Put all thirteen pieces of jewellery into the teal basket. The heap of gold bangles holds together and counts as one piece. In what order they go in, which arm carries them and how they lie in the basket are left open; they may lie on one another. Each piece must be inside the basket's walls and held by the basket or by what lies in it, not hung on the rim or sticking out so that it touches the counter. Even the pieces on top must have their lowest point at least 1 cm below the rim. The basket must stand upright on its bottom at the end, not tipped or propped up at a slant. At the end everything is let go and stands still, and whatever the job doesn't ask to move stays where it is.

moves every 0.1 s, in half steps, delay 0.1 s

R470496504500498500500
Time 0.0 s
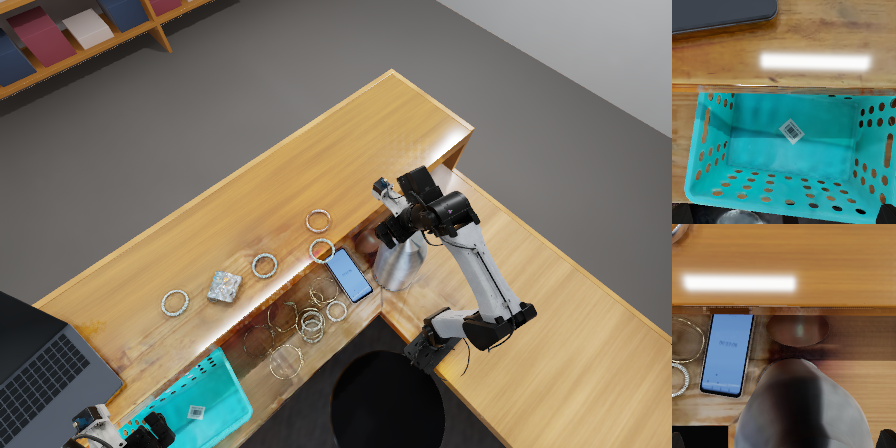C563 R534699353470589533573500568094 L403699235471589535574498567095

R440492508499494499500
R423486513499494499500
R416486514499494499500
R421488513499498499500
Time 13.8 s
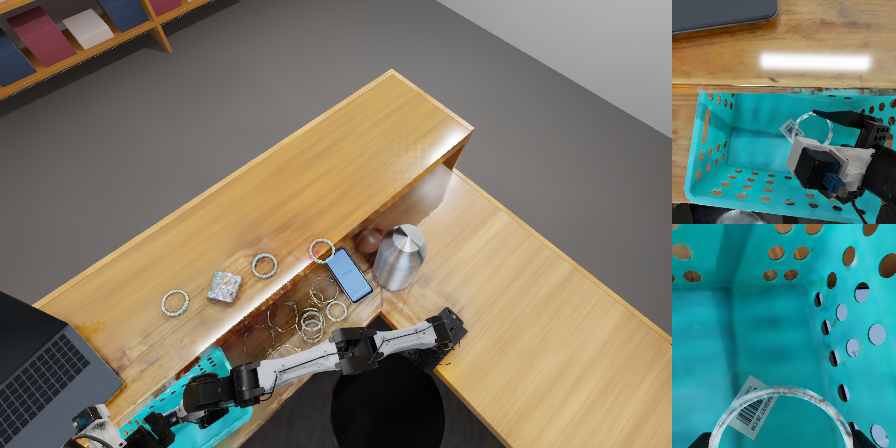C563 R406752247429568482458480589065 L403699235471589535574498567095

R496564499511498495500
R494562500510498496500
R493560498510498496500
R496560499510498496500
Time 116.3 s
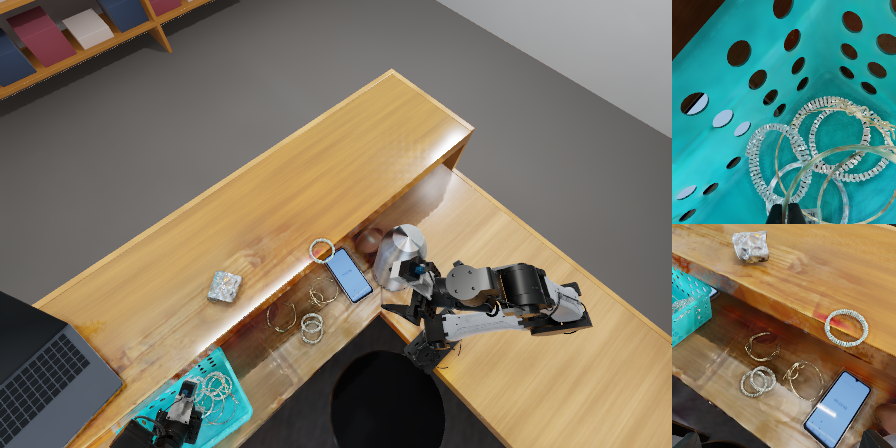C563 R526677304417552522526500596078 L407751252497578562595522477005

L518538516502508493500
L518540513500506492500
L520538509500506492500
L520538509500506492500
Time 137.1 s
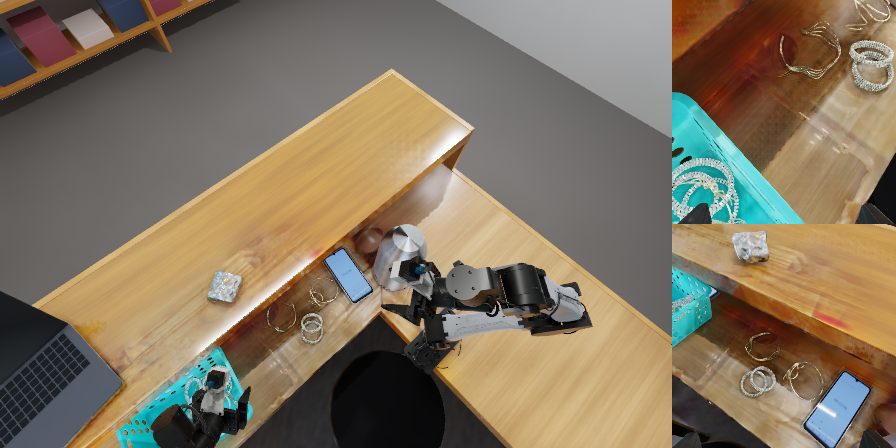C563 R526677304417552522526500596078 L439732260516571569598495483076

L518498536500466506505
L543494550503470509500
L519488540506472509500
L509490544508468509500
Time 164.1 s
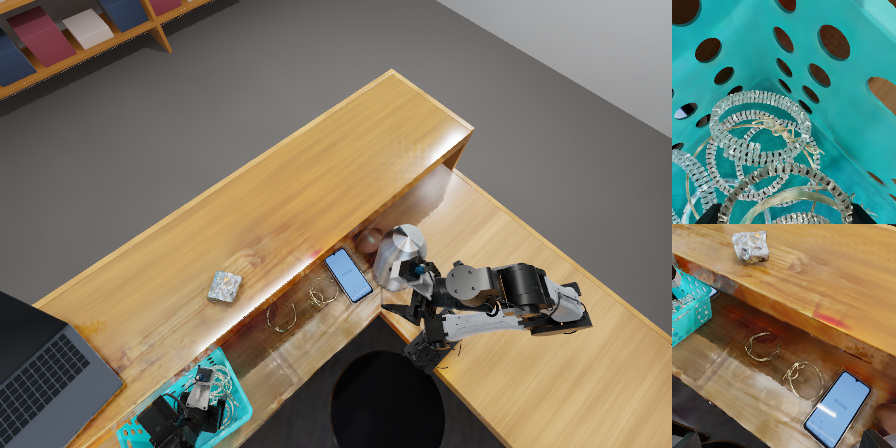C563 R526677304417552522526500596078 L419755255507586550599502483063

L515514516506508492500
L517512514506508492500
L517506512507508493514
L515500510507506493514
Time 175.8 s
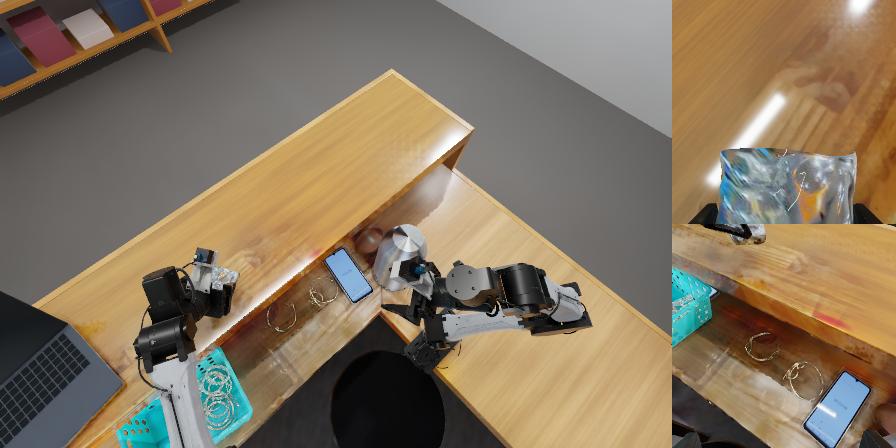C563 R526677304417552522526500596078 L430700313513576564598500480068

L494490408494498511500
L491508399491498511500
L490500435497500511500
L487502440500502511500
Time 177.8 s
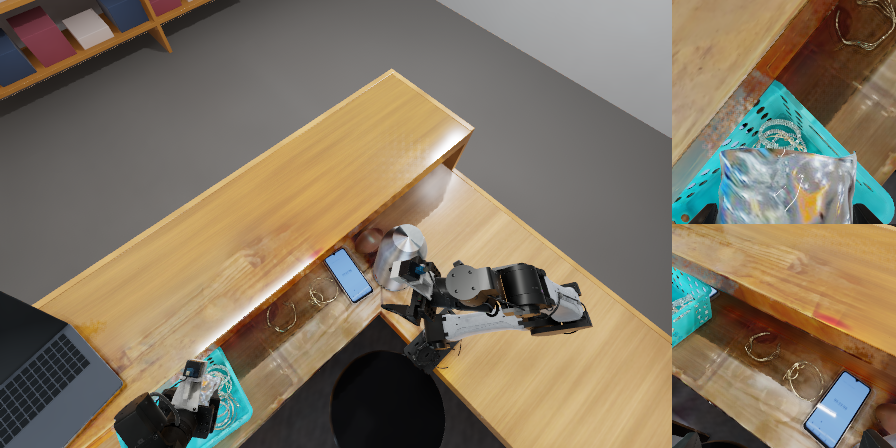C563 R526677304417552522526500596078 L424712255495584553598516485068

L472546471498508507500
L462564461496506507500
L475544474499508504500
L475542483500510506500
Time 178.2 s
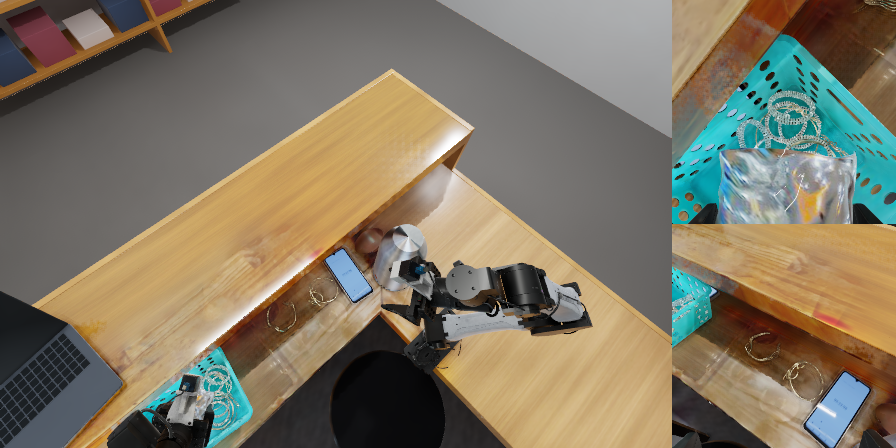C563 R526677304417552522526500596078 L419720248491586550597518486068

L469544485501512507500
L459562475501510507500
L471546484501510504500
L470546493503512506500
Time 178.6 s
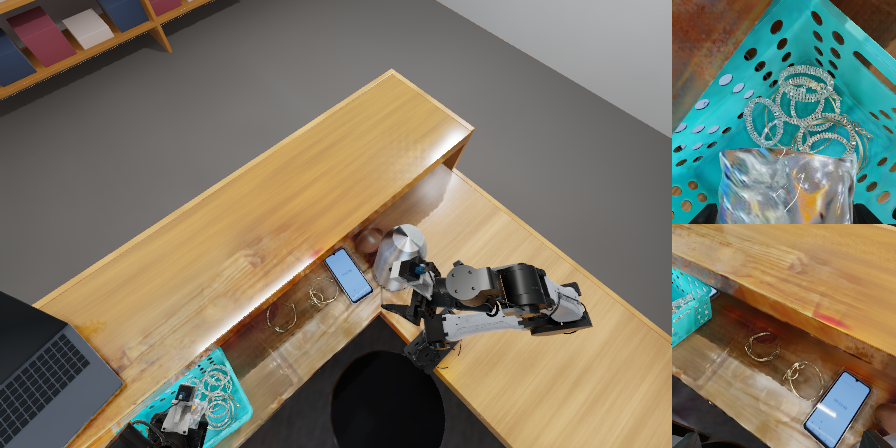C563 R526677304417552522526500596078 L414728243488587548597521485068

L463550499503512506500
L455570494500510506500
L466556497500508503500
L466554505501510504500
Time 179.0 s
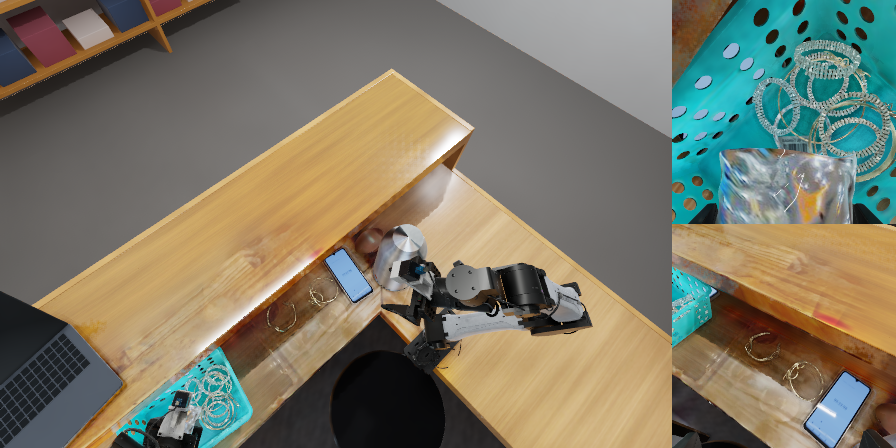C563 R526677304417552522526500596078 L408737241486587547596524483068

L460556511504512504500
L460564511503510503500
L464566512503510503500
L472552514506512503500
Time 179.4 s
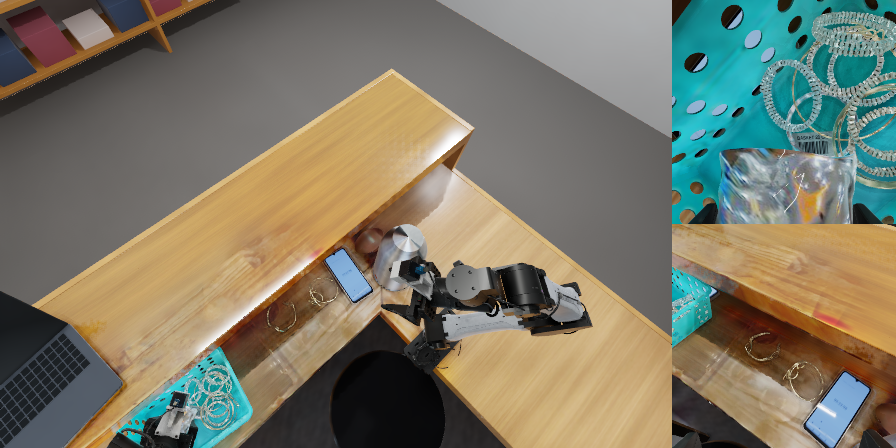C563 R526677304417552522526500596078 L402746240485587546595526481068

L473542515507510504500
L481532512507508502500
L490530513506508500500
L493528510504508499500
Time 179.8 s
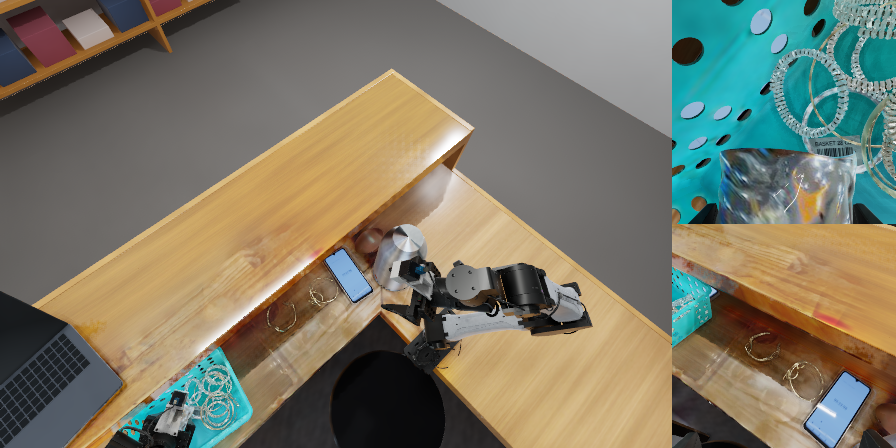C563 R526677304417552522526500596078 L397752242483586547593530479068

L496528507504508496500
L499530504503506494500
L501526504503506494500
L503528506503506494500
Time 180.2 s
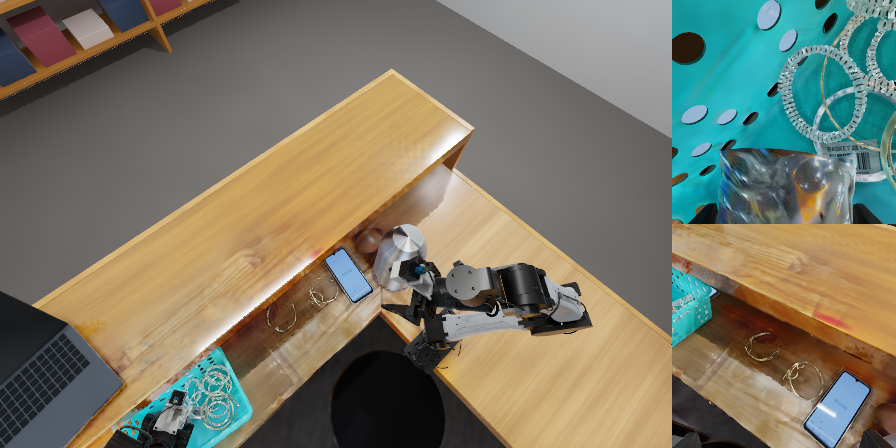C563 R526677304417552522526500596078 L395754242482586548592532478068

L503528506503506494500
L504526504502506493500
L507520504502506493514
L508516503502506493514
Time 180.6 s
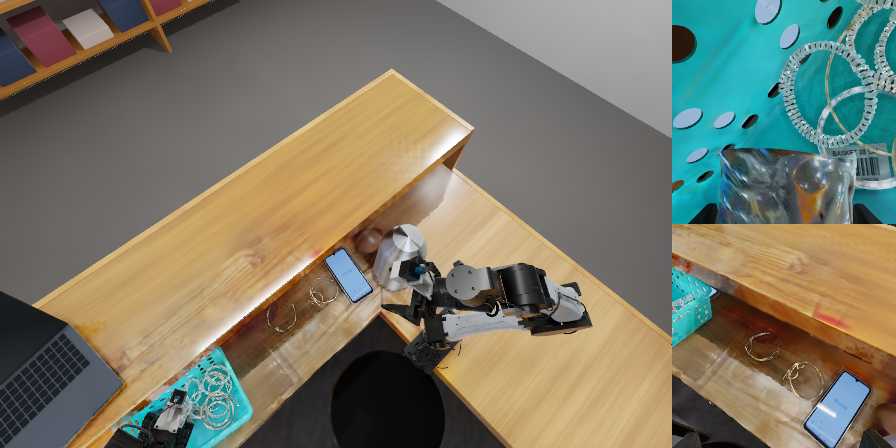C563 R526677304417552522526500596078 L394756243482586548592532477069

L510514502502504493510
L511514500503504492500
L513516499502504490500
L513516499500504492500
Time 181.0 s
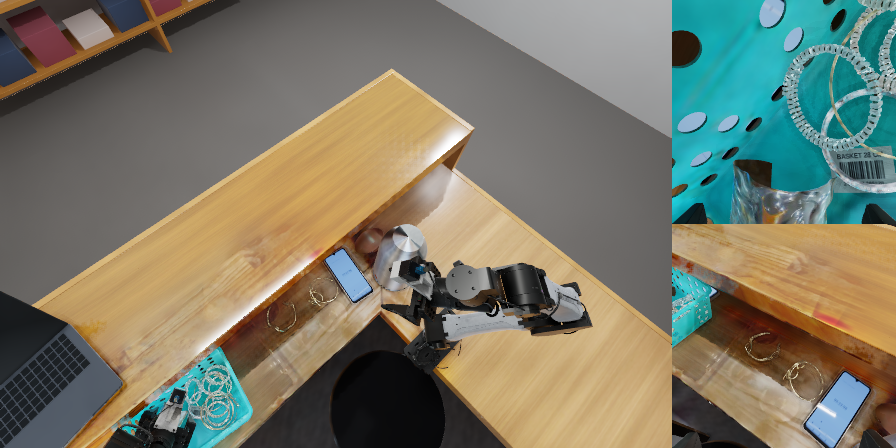C563 R526677304417552522526500596078 L394757244482585550592533477080

L511512497499502493500
L509506497
L504502499
L504502499
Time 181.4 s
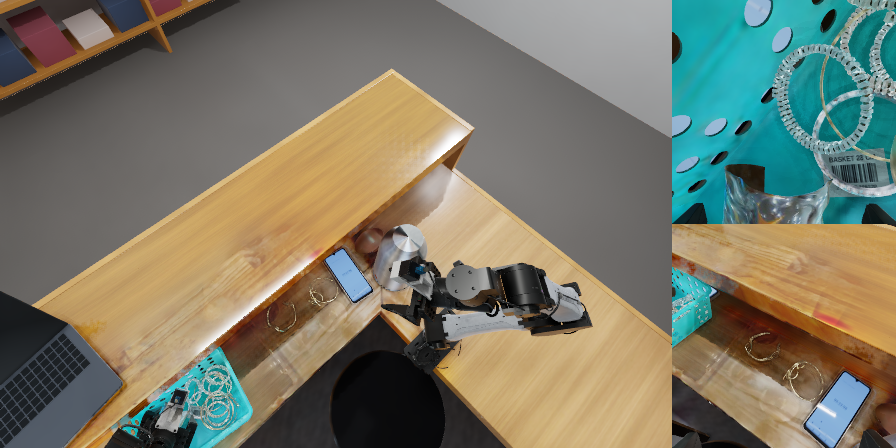C563 R526677304417552522526500596078 L395758244485585550592531476080

L503502497
hold
hold
hold
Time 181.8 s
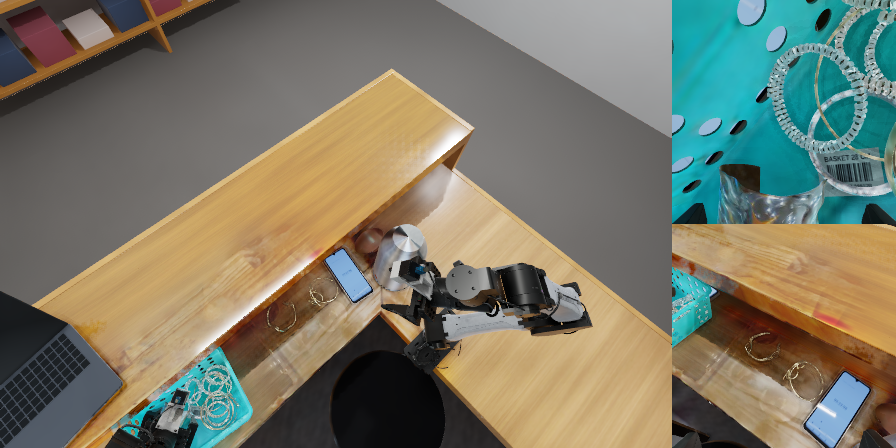C563 R526677304417552522526500596078 L395758243486586550592530476080

hold
hold
L507480499500496500500
L518462496501492499500
L527444496501488499500
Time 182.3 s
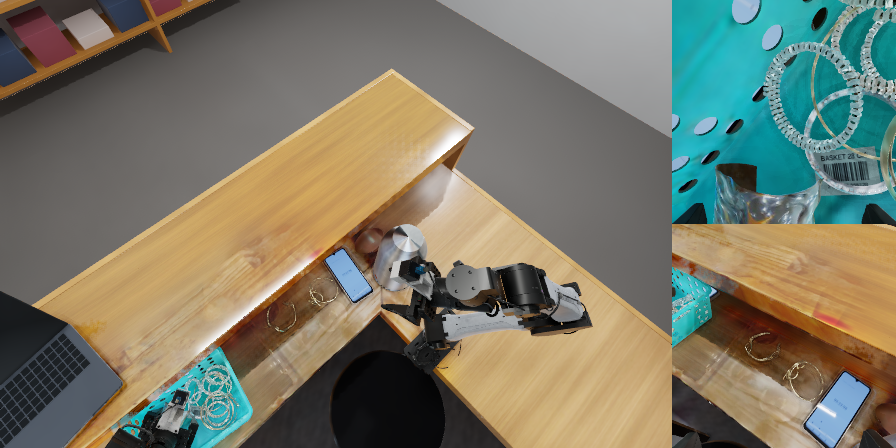C563 R526677304417552522526500596078 L396758243487586549593528476080

L528430498503486500500
L537422498501484499500
L541420496499482499500
L558410505500476497500
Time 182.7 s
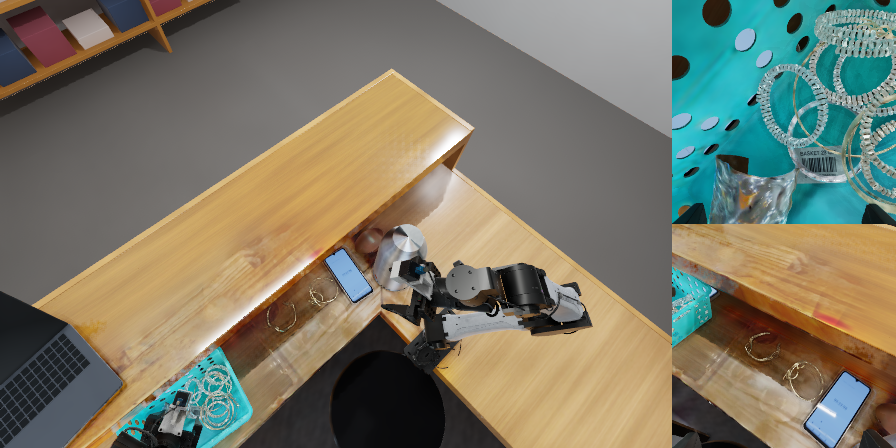C563 R526677304417552522526500596078 L402750242486585550594527480080

L575404514501472499500
L579418524501470499500
L570436526501468499500
L558452528501466499500
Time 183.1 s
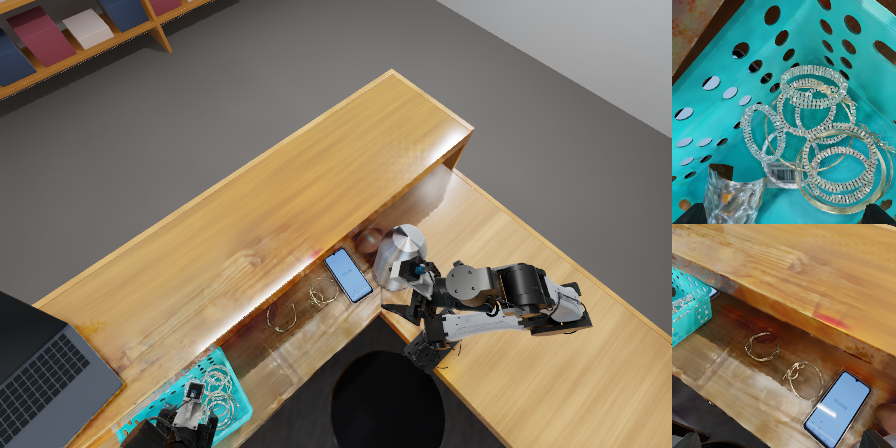C563 R526677304417552522526500596078 L415737247484584551595527485080

L531466517501468501500
L526466527504468504500
L529464536508468509500
L545462552511470509500
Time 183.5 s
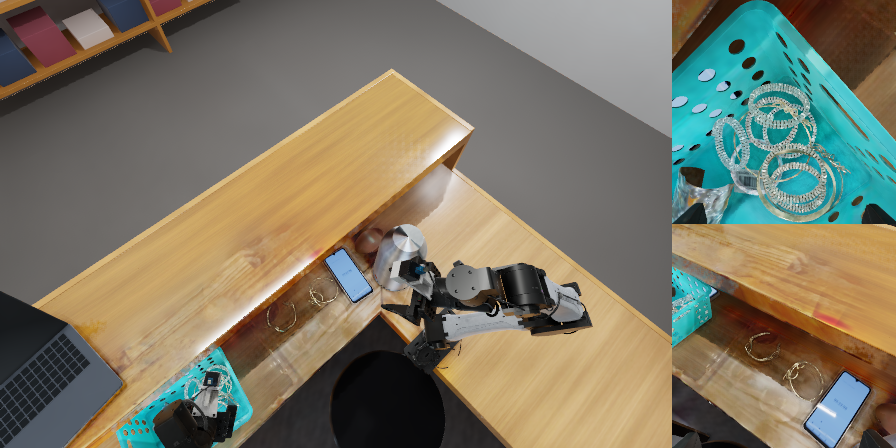C563 R526677304417552522526500596078 L426735251482586548597524492080

L525464540513472510500
L518470544515468510495
L519478551515466513495
L537480564518468513494
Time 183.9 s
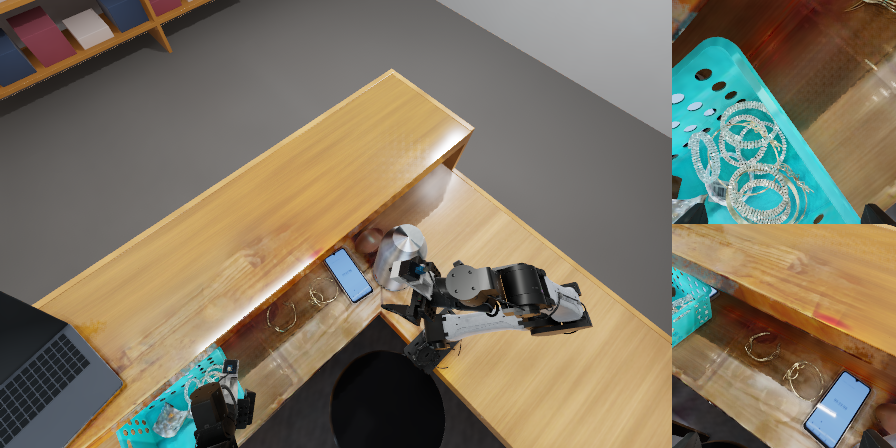C563 R526677304417552522526500596078 L435734257479586546597525497078

L522476557520472512500
L518472558522468512490
L520472564524468513490
L540478576524470513494
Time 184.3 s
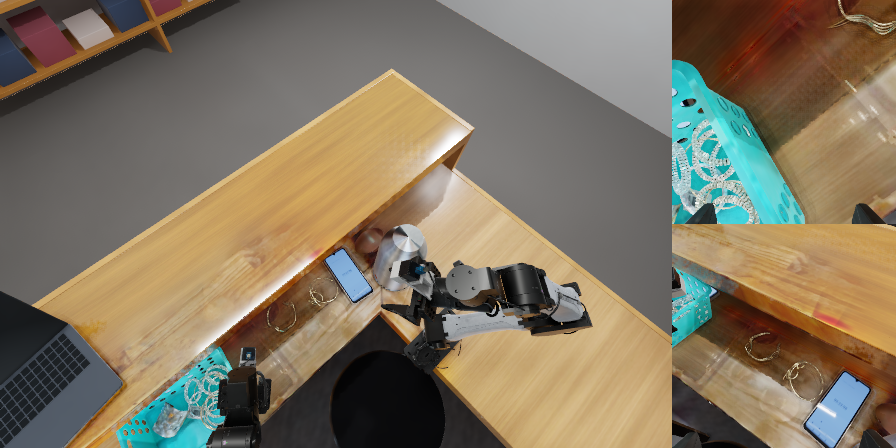C563 R526677304417552522526500596078 L443737263474586545596527504068

L526476561524474510500
L525476560525472512495
L529474564528472512495
L546480576527472513492
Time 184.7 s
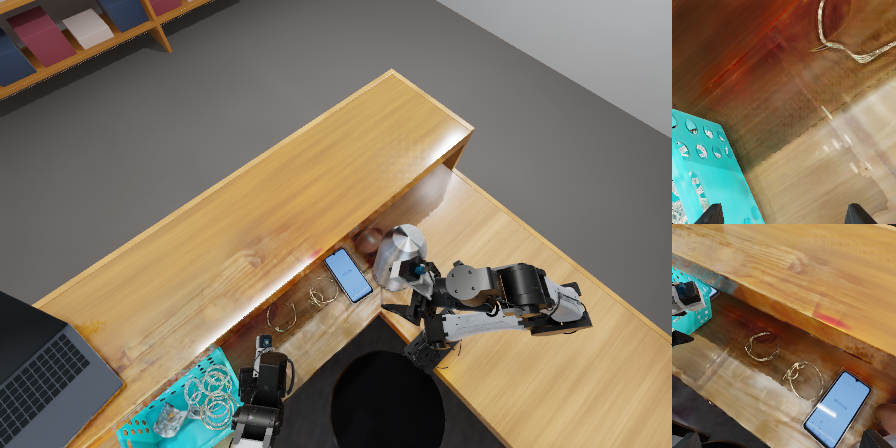C563 R526677304417552522526500596078 L451740270468584544595530511062

L533478563525476509495
L530478560525474509490
L535476561527474510490
L547482571525474512493
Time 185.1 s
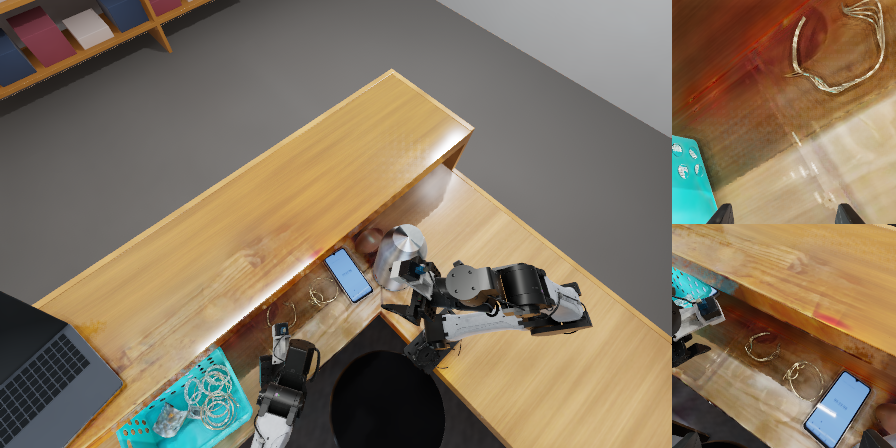C563 R526677304417552522526500596078 L460742278463581545593532518051

L537484556521480510500
L532486553521478510494
L535484553521476510495
L549486564522476512500
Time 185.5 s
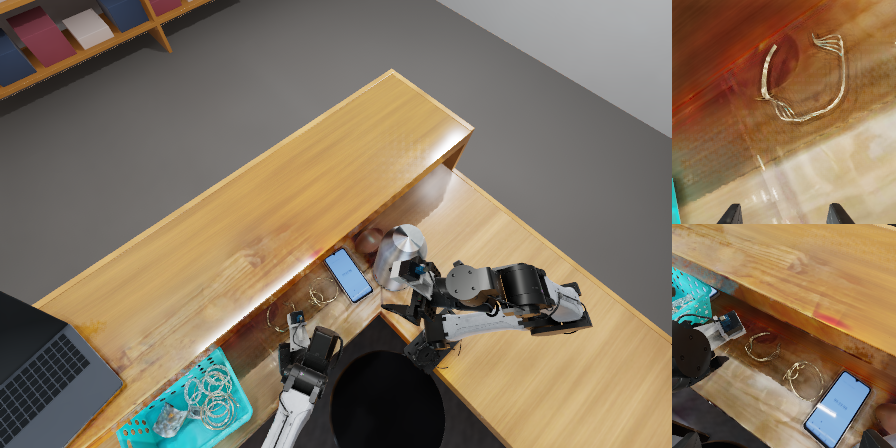C563 R526677304417552522526500596078 L468744286459579546591533525044

L538488547520480512500
L533490543517480512500
L535488547518478513500
L547492560518478513500
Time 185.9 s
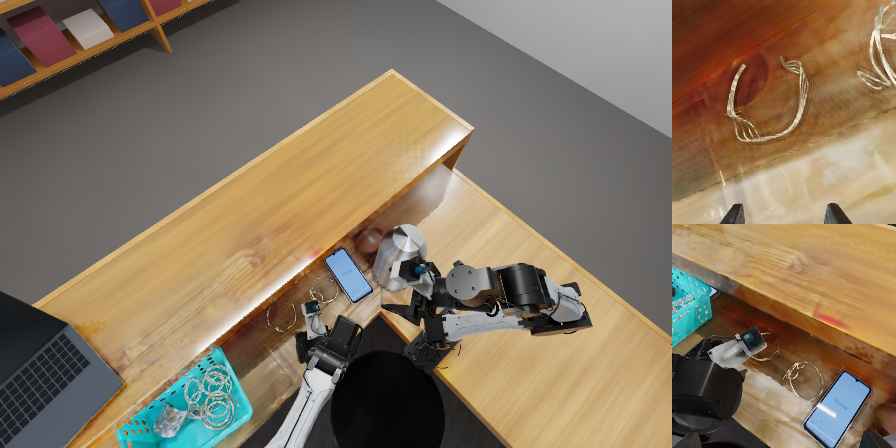C563 R526677304417552522526500596078 L477747294455576546589533532043

L536492543517482514500
L535496539515482513500
L529494539515480516500
L535494550517480514500
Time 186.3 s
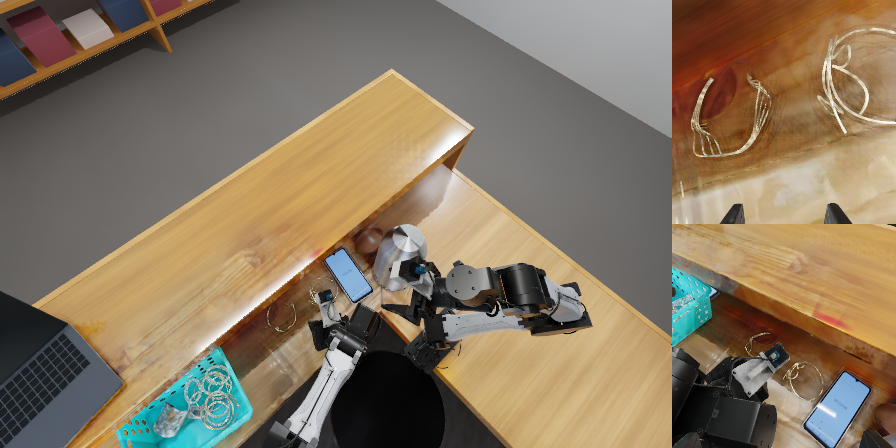C563 R526677304417552522526500596078 L486749302451574546586533539043

L532498541515482516500
L517502529513484516500
L503498523511486517500
L493496521511488517500
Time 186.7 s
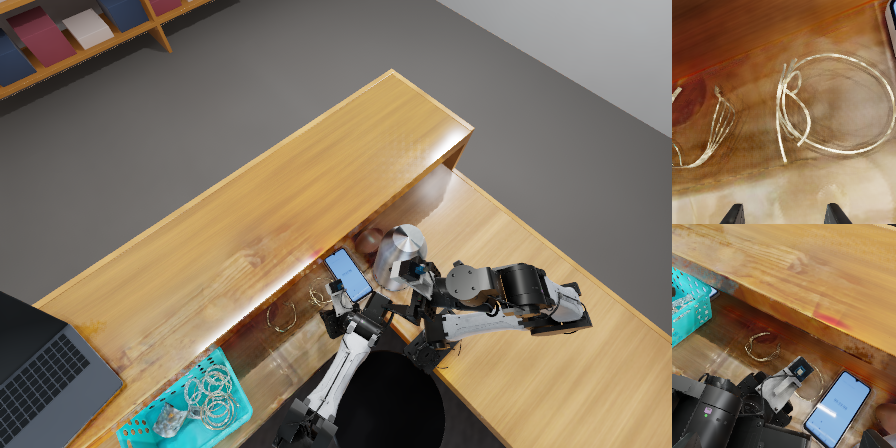C563 R526677304417552522526500596078 L493753310447572545583532546043

L491494520511490514500
L493492518511492514500
L494490517511492514500
L496490518511492514500
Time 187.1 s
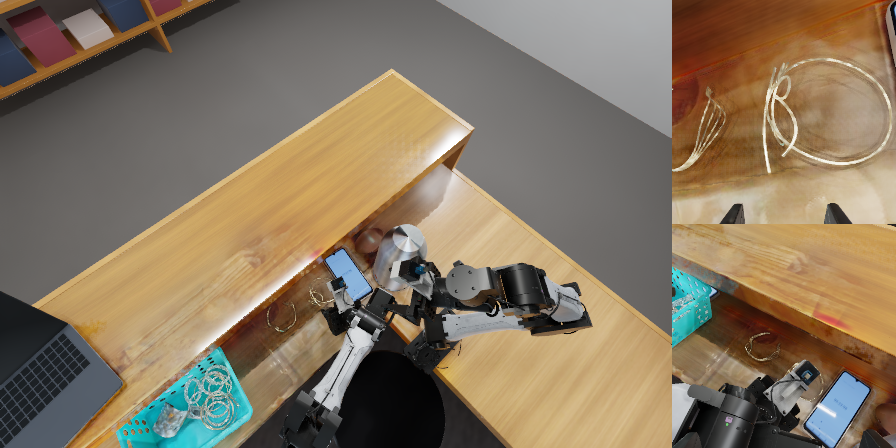C563 R526677304417552522526500596078 L494755312445571544581533549043

L494492517511492514500
L493492515510494516500
L491488511508494514500
L490484507508496514500
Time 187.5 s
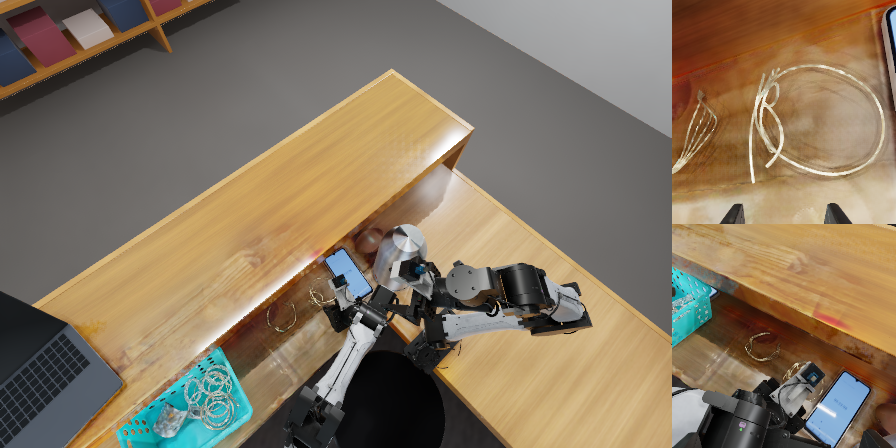C563 R526677304417552522526500596078 L495756315443570544579533551043

L490482504510496513500
L489482503510496513500
L489482503510496513500
L489482503507498513500
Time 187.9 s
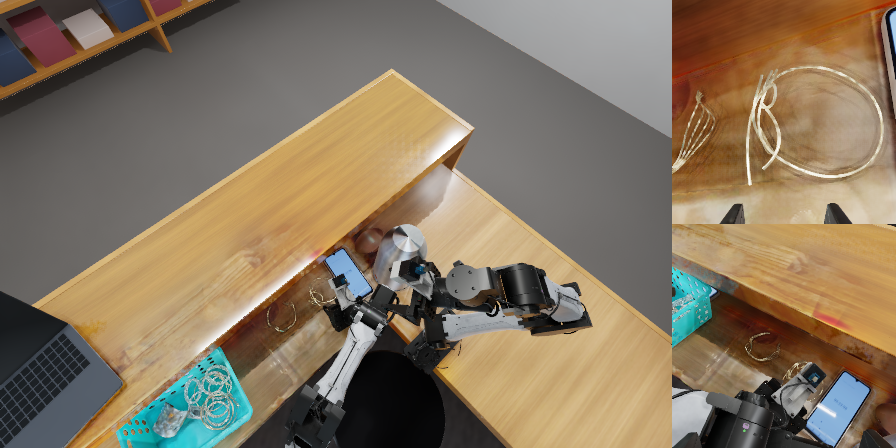C563 R526677304417552522526500596078 L495756315443569544579533552043

L491484503507498513500
L491488503506498509500
L496492504503498506500
L500496503
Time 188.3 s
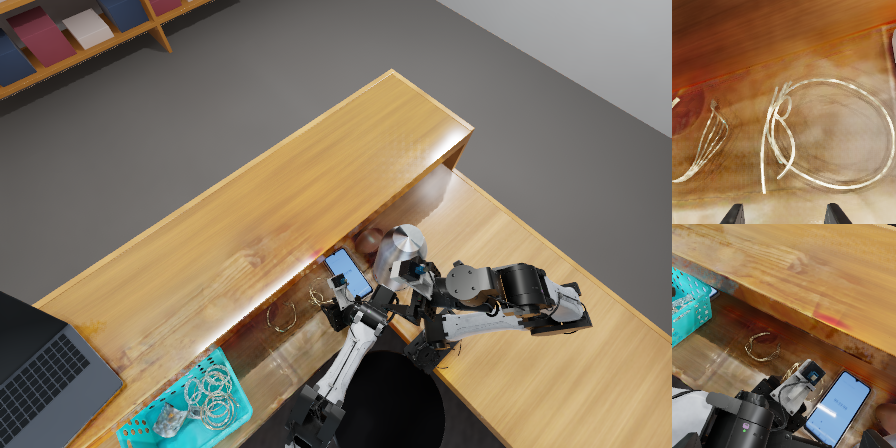C563 R526677304417552522526500596078 L493755315439565544577535554043

hold
hold
L501504499
L501504499
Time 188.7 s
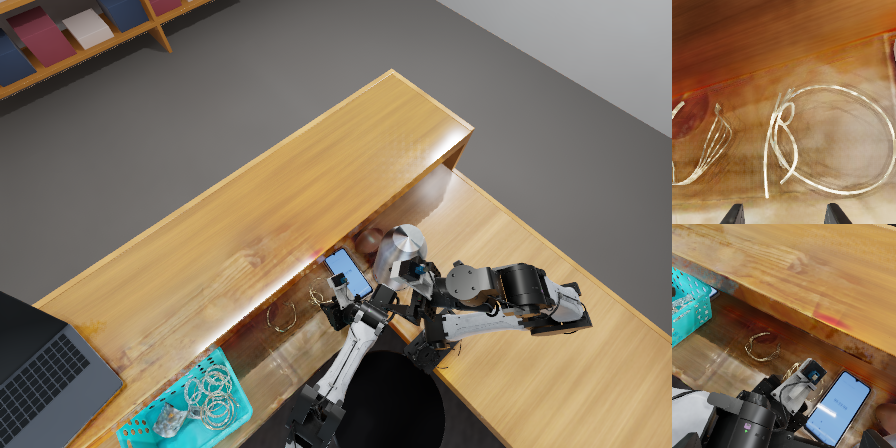C563 R526677304417552522526500596078 L493754316438564544576536555043

L503504500
hold
hold
hold
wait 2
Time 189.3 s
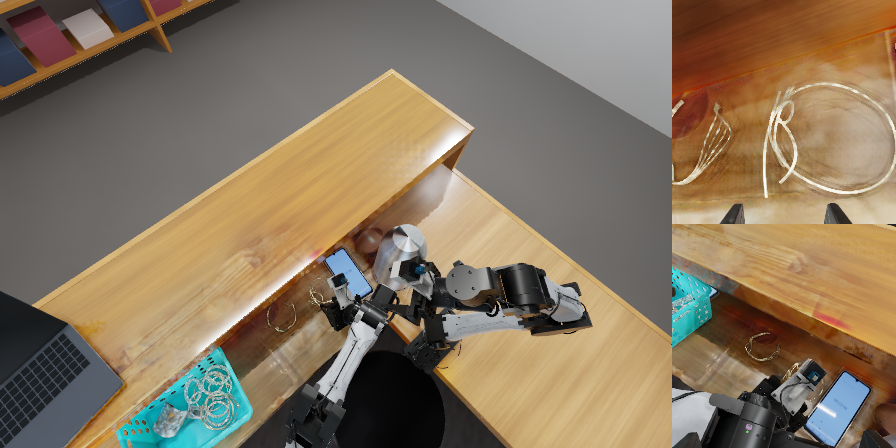C563 R526677304417552522526500596078 L493754316438564544576536554043

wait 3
L484516507
L469530517501502499500
L456546523
L444544532
L450522543509500494500
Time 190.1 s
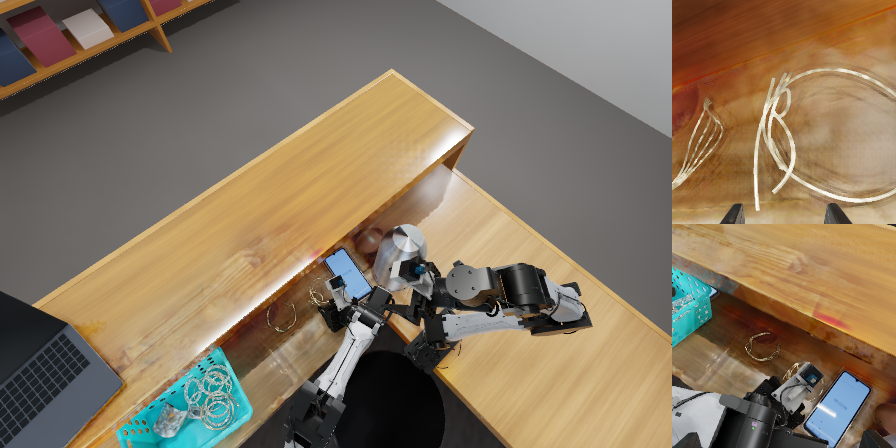C563 R526677304417552522526500596078 L489762316437565543575539553043

L461512543509502494500
L476506532506502494500
L484508521504504496500
L488510514
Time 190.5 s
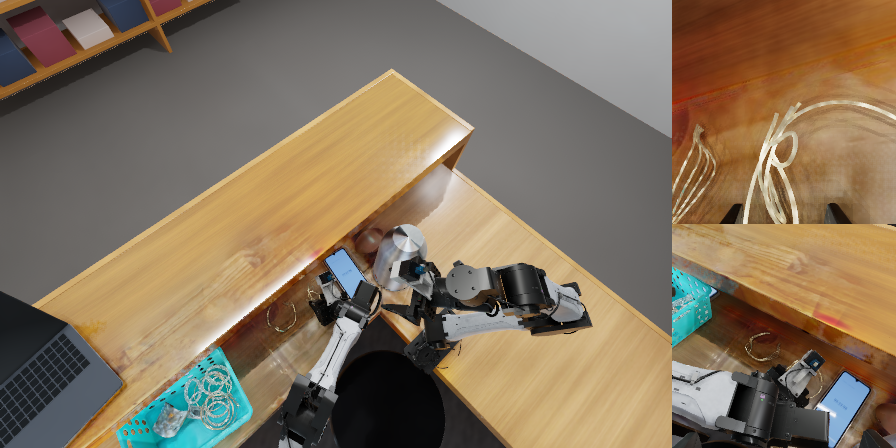C563 R526677304417552522526500596078 L483765321437564544576536555043

L489510508
L489504508500500497495
L489504505500500497495
L487504504500500497490
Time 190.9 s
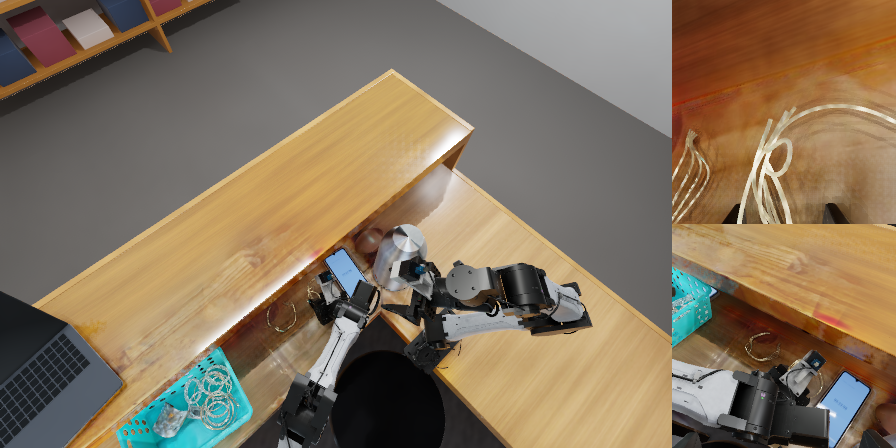C563 R526677304417552522526500596078 L483766322438564545576536554040

L489504503500500497490
L489502503500500497490
L492502500499500499490
L494502494496502499490
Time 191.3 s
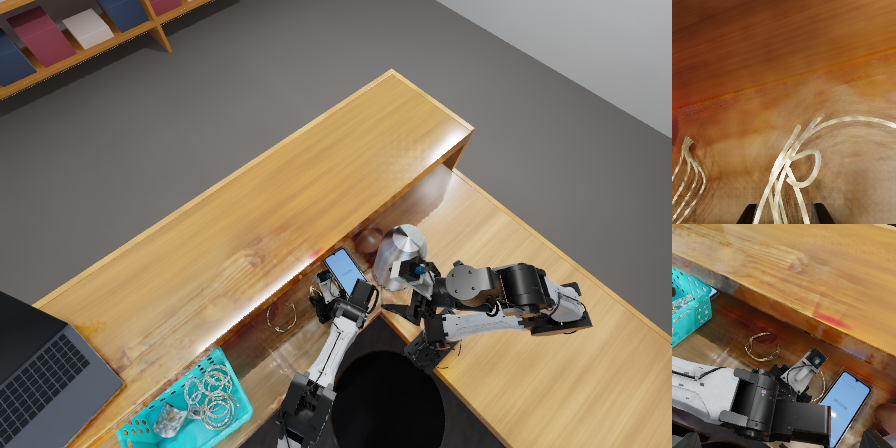C563 R526677304417552522526500596078 L482765323438563547576534555028

L496504490493502501490
L500506486490502501490
L502508487490504501490
L502508487490502501495
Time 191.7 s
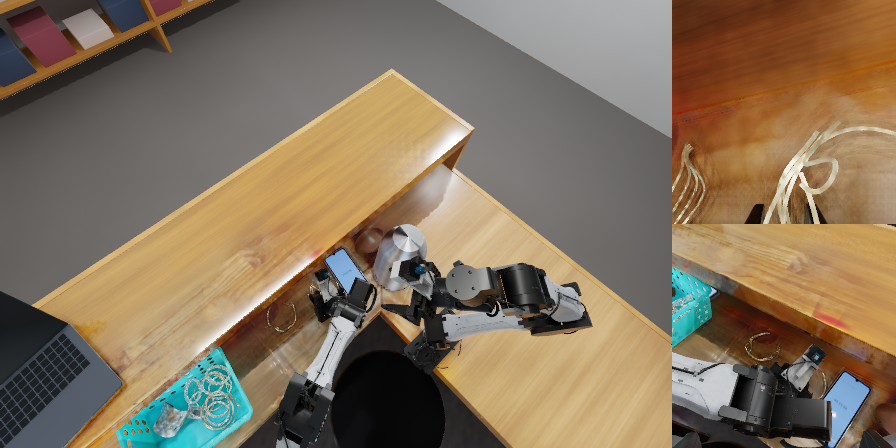C563 R526677304417552522526500596078 L481765324439563547576532556022

L502508487491502503495
L504486485491502503495
L509462483491502503505
L526446472494502503500
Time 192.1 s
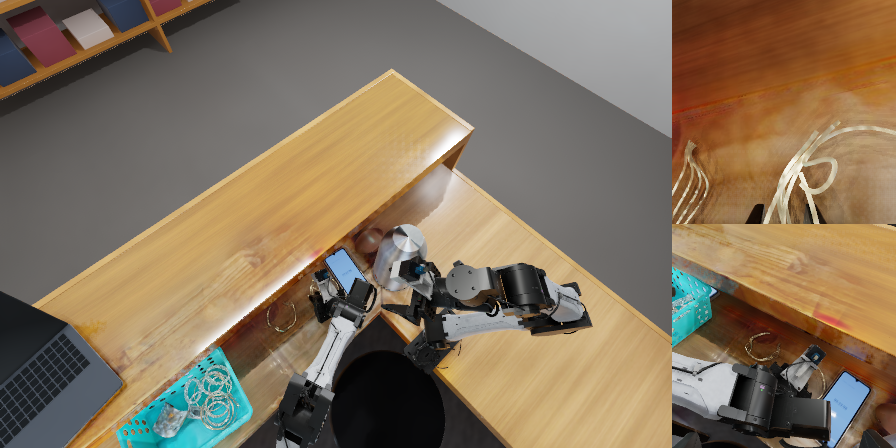C563 R526677304417552522526500596078 L481765323439564546576534555022

L547432465
L546438478507500499500
L534442498516496496500
L513448516523492492500
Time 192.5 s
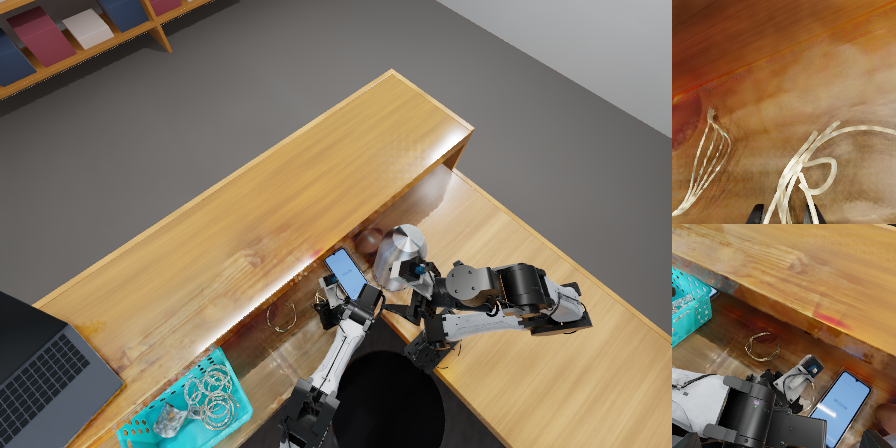C563 R526677304417552522526500596078 L486762315438567540577543547022

L502450528527490490500
L501450533528490492500
L501450533528490492500
L502452531528492492500
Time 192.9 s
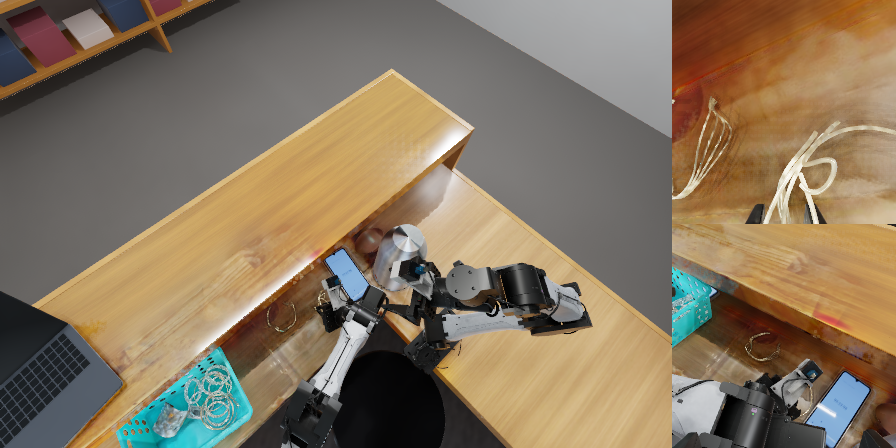C563 R526677304417552522526500596078 L487761314438568540577543547022

L501460527523494495500
L500470520518496499500
L500482514511498500500
L498492507506500503500
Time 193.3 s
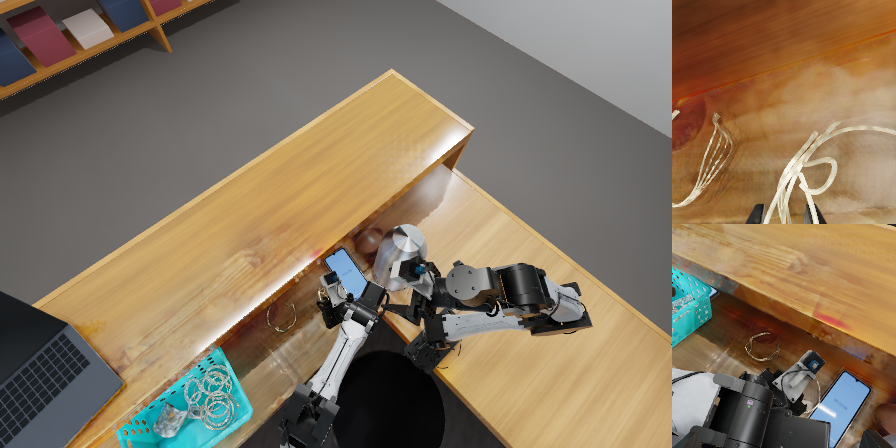C563 R526677304417552522526500596078 L488757317439566544577535553022

L500498503
hold
hold
hold
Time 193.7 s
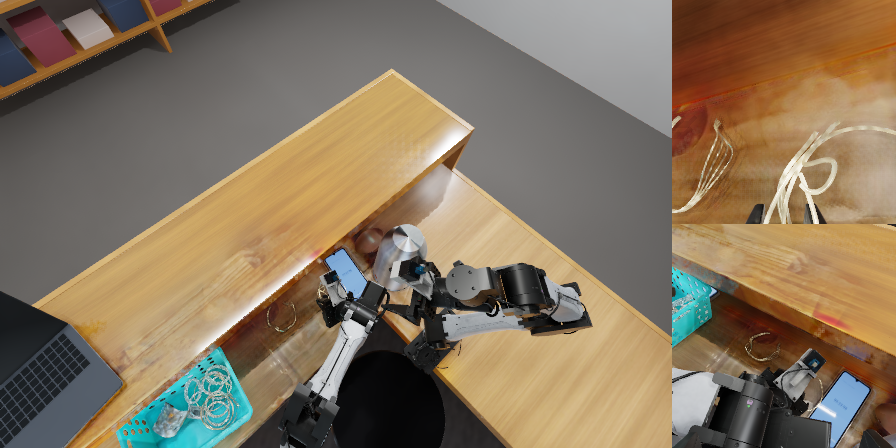C563 R526677304417552522526500596078 L487756318439564545577535554022

L501504499
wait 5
L489476472497510500500
L477450447496520499500
L460440433494524497500
L458434449500526492500
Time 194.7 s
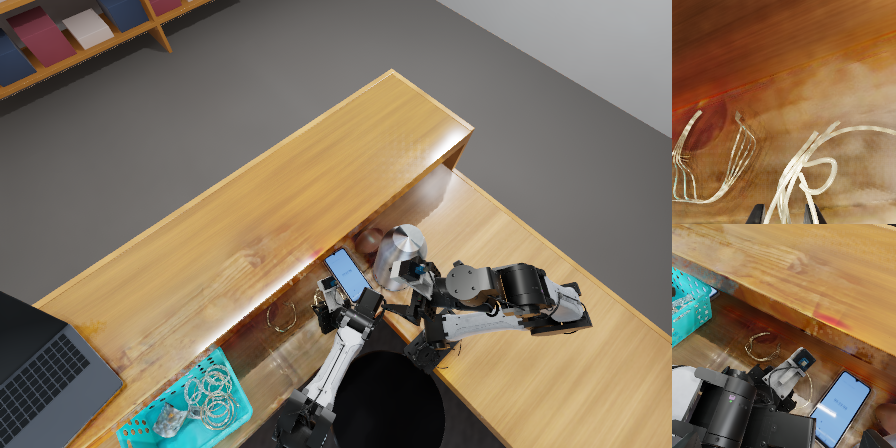C563 R526677304417552522526500596078 L484753311439565546578539549022

L454454461500524489500
L466490474496520493500
L468504473493520493500
L466506468493524493500
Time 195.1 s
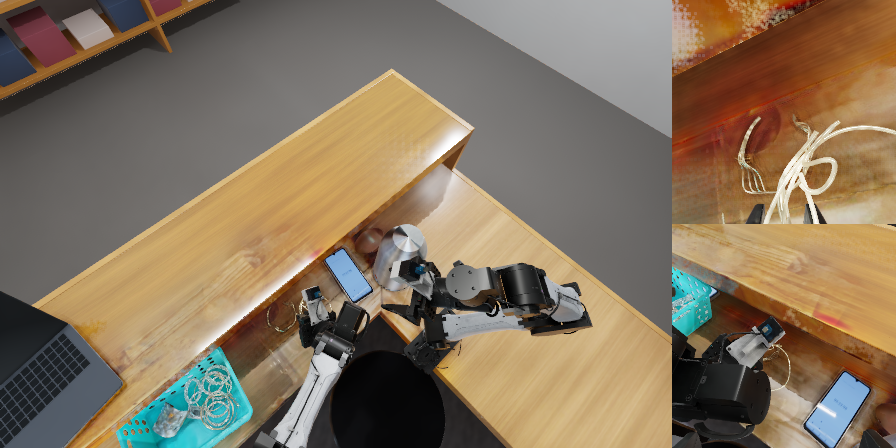C563 R526677304417552522526500596078 L475741303444565552583537542022

L454498456493526493500
L466490471496520493500
L469484477499520490500
L469492471497524491500
